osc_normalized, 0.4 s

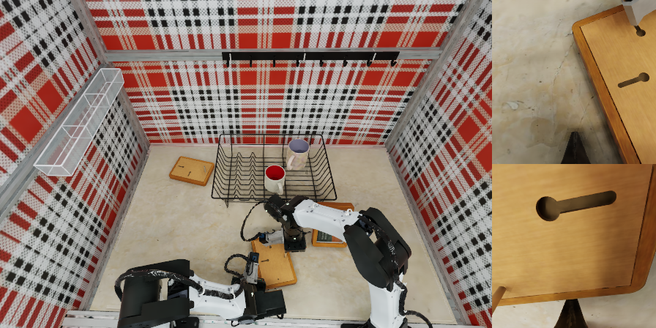R 265 -91 17, 0 -13 -99, 100 3 0, 0. L 156 69 14, 67 4 -74, -10 -98 -14, 0. Camera -91 42 887, 64 4 -77, 4 -100 -2

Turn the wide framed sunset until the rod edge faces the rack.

[0.109, 0.169, -0.005, 0.051, 0.029, 0.016, 1.00, -0.101, -0.196, 0.002, 0.007, -0.026, -0.017, 1.00]
